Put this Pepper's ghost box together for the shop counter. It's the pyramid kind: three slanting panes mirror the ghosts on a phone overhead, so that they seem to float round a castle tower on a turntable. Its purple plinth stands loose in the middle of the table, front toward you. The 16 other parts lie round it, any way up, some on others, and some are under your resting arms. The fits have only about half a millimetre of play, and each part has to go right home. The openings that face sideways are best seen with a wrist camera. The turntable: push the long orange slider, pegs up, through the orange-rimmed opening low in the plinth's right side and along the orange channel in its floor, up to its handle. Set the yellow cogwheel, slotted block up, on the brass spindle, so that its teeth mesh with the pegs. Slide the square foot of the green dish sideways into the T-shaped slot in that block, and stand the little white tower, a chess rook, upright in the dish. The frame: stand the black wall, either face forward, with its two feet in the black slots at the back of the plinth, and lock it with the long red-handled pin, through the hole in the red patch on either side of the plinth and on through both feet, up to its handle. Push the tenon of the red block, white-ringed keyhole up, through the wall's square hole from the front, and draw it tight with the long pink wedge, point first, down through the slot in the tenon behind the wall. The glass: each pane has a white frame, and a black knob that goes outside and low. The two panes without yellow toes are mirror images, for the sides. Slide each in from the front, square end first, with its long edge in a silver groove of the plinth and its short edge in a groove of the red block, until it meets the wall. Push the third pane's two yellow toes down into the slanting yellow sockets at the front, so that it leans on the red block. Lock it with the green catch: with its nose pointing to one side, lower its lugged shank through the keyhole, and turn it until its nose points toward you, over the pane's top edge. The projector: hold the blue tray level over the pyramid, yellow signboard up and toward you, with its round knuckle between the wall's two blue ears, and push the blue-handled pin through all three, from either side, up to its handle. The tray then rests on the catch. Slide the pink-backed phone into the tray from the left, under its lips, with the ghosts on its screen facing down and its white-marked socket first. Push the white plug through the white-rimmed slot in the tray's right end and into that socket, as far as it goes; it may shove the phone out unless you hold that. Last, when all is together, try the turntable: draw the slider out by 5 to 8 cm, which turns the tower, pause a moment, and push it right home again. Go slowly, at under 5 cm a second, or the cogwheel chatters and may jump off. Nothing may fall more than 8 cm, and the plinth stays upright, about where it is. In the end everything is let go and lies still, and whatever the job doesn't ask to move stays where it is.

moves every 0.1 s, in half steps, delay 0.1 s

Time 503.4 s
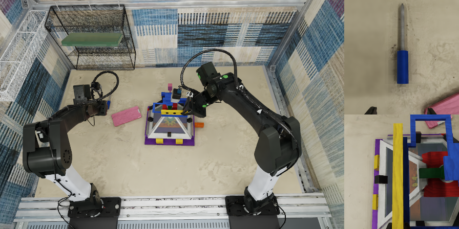C559 R507680361439579501505502600008 L412708389502579561600501496042

L504520520
L507540535
L507542537
L507552541
L507544541
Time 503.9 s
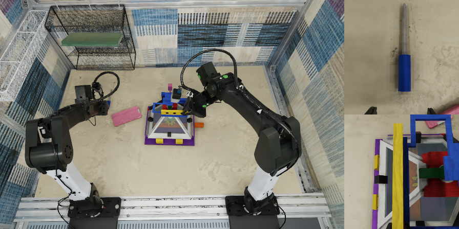C559 R507680361439579501505502600008 L411712392502579561600500497042

L509536545
L511532537
L511532533
L512528529
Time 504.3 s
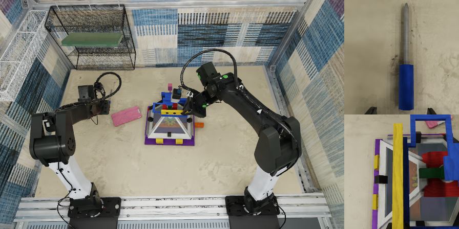C559 R507680361439579501505502600008 L411717396501579561600500497042

L510530527
L510528523
L510528523
L510528523
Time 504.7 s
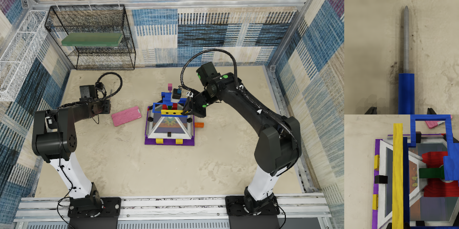C559 R507680361439579501505502600008 L411719398501578562600501497042

L510530521
L511526517
L511522513
L511518511
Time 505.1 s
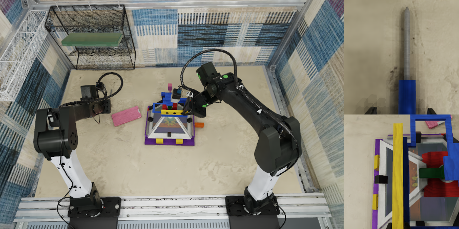C559 R507680361439579501505502600008 L411721399501578562600501497042

L511518511
L511518511
L509516507
L506510502
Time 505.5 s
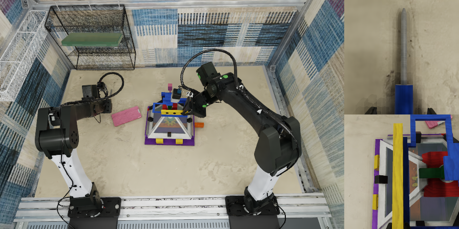C559 R507680361439579501505502600008 L412722401502579562600501496042

L500504500
hold
hold
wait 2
L498500500500500500460
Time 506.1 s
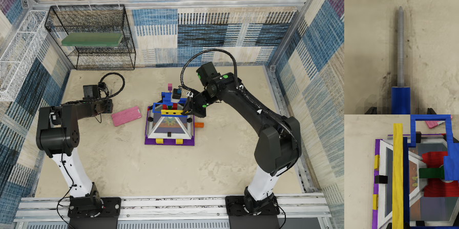C559 R507680361439579501505502600008 L412723401502579562600500496042

L496500500500500500460
L496500502500500500480
L496500500500500500486
L498500500500500500486
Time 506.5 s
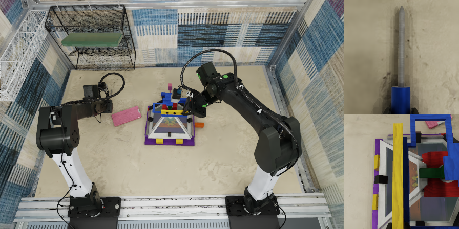C559 R507680361439579501505502600008 L412723401502579562600500496016

L498500500500500500486
hold
L504474500500504502490
L510448501500506502490
L520436502504520506490
L530424500507534511490
L542420501513546513490
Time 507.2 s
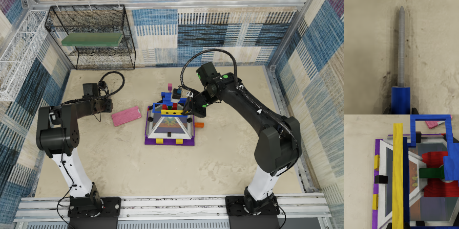C559 R507680361439579501505502600008 L412722401502580559600501495016

L552422502517554513490
L556426502519558514490
L558430501519558516490
L558430499521558516490
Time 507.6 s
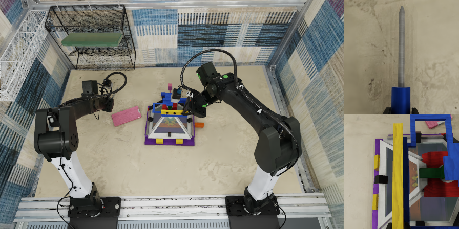C559 R507680361439579501505502600008 L417716401510579560596507474016

L558428499523560516490
L556424498525560514490
L556424496525558514490
L557424494527558514490
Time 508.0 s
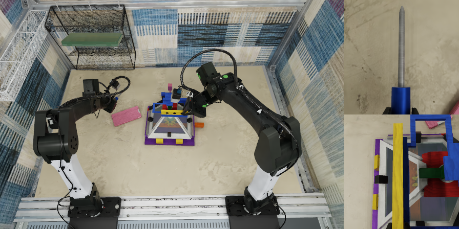C559 R507680361439579501505502600008 L425712400521577560584517449016

L559422493529558514490
L559420491531560514490
L559420491531558512490
L559422487531558512490
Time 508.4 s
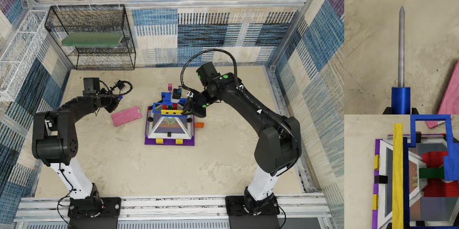C559 R507680361439579501505502600008 L431706399531573561568528432016

L557424484531558512490
L558422482533558513490
L558420482535558511490
L558418480537556511490
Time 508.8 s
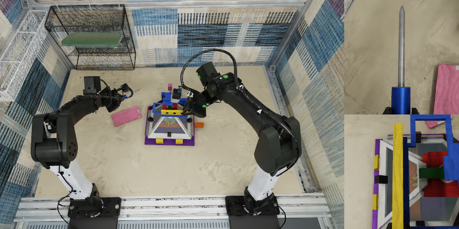C559 R507680361439579501505502600008 L438702397540570559547540421016

L558418478537556511490
L556418476537556509490
L556420472537556509490
L554422472538554507490
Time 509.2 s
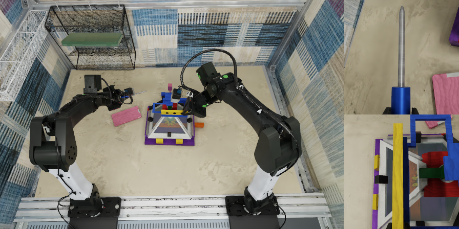C559 R507680361439579501505502600008 L444696395550566557524552418016

L555424470538550507490
L554430474532542505490
L552438476526534502490
L546446480520526500490
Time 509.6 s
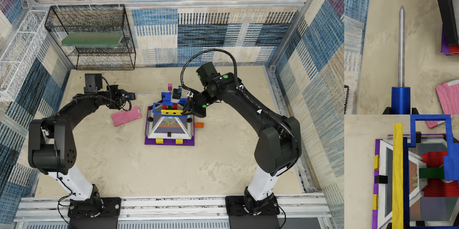C559 R507680361439579501505502600008 L449691393557561555505564423016

L540450481516520497490
L533452485514516495490
L533452487512512495490
L533454487512510495490
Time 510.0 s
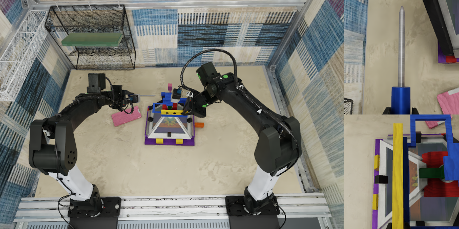C559 R507680361439579501505502600008 L453691392560561553499566425016

L535454489512508495490
L527454490510506495490
L517456491510504495490
L509458493508502495490
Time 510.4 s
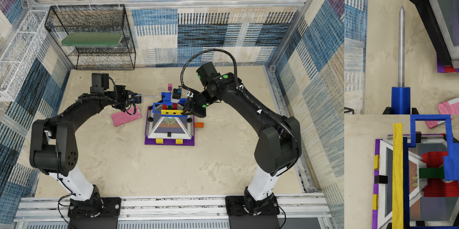C559 R507680361439579501505502600008 L457690391561560551497567426016

L506460494508502495490
L506460494508502495490
L506460494508502495490
L506464494508502495490
L506476494506502496490
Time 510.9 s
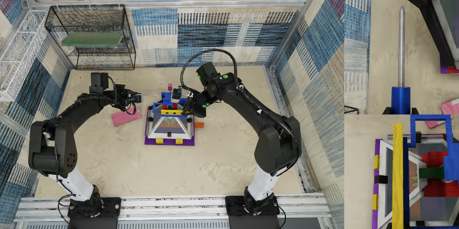C559 R507680361439579501505502600008 L457687391562558553497569427016

L506492494
L506506494
L506510494
L504510496
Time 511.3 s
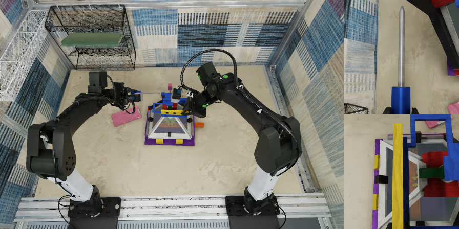C559 R507680361439579501505502600008 L458684391563556554498571429016

L502508496
L500506498
L498506500
L500504500
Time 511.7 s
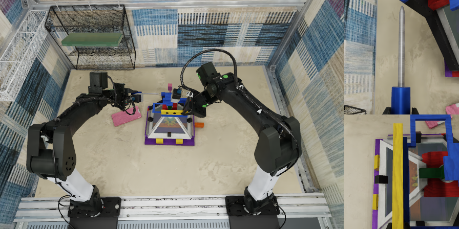C559 R507680361439579501505502600008 L458684390563556554498570429016

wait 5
L504502500
L508502501
L510502501
L510504501
L506504500
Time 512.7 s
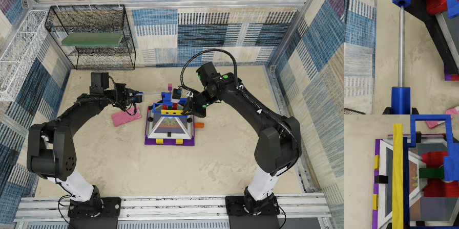C559 R507680361439579501505502600008 L460684390564556553497570429016

L500502500
L498504502
L498506504
L498506506
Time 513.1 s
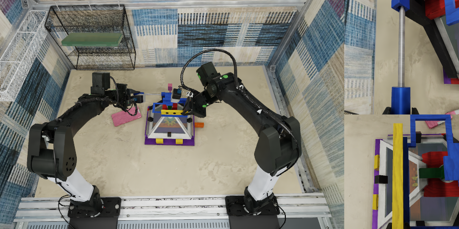C559 R507680361439579501505502600008 L461684390564556553497570429016

L497504508
L497502508
L497500508
L498500506
L498500504
hold
L498502502
L498504504
L500506504
L500504504
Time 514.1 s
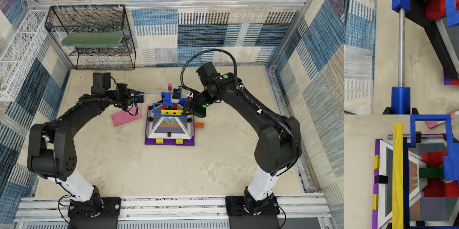C559 R507680361439579501505502600008 L461684390564556553498570429016

L498502506
L502502504
L504502504
L506502504
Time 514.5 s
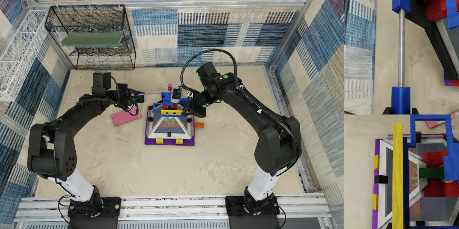C559 R507680361439579501505502600008 L462684390564556553498570429016

L506502504
L508502505
L508502505
L506502504
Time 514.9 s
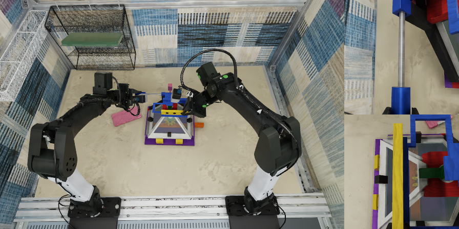C559 R507680361439579501505502600008 L463684390564556553498570429016

L502502504
L500502504
L500504504
L500502504
L500502504
L500502504
L498502504
L498502504
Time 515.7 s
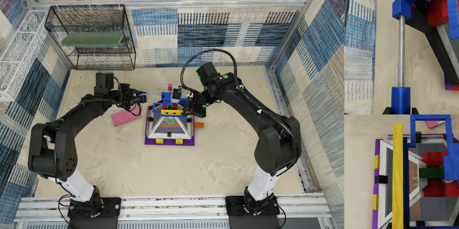C559 R507680361439579501505502600008 L464684390563556553498570429016

L498502504
L498502504
L498502502
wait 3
L502502502498502500490
L506500502
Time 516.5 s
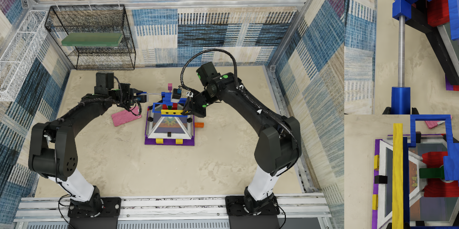C559 R507680361439579501505502600008 L464684390563556553498570429016

L510502503498504498490
L510502503
L508502501500500498490
L506500496500496500490
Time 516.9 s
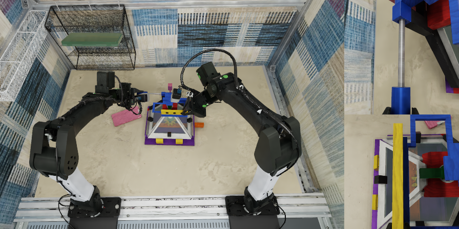C559 R507680361439579501505502600008 L465684391564556552497570428016

L504502498500496498490
L500506500500498494490
L500506504500502494490
L502504506500506496490
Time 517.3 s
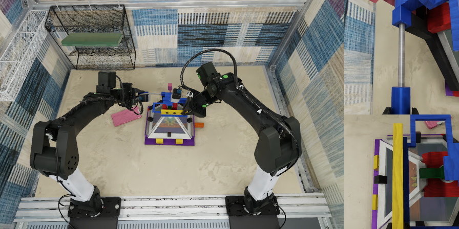C559 R507680361439579501505502600008 L466684390564556552498569428016

L508500505502506500490
L510498503502506504490
L508496499502500506490
L506496496502496506490
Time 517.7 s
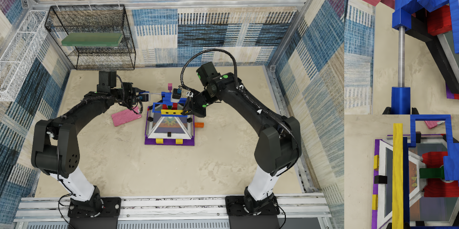C559 R507680361439579501505502600008 L467684391566556550496569428016

L508500495502494502490
L511500493502492498490
L506502496502494496490
L500506498502496494490
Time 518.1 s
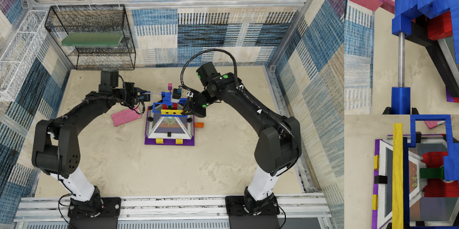C559 R507680361439579501505502600008 L468684391565556551497569428016

L500502498502498498490
L504500498502500502490
L506500498
L510500499
